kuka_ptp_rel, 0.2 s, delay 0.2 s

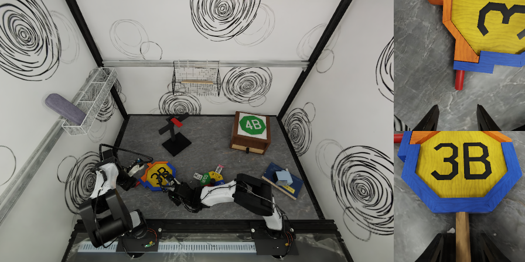R joints 74 119 67 3 19 21, 183 163 15, 48 51 -71, 73 -69 0, 45. L joints 27 74 46 -56 7 65, 202 385 69, 16 -7 -99, -61 -79 -4, 49. Camera -137 52 894, 64 -1 -77, 0 -100 1

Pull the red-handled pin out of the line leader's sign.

R: GRIP(0.0)
L: PTP_REL {A1 0.14, A2 0.07, A3 0.05, A4 0.00, A5 0.01, A6 0.14}
L: GRIP(50.2)
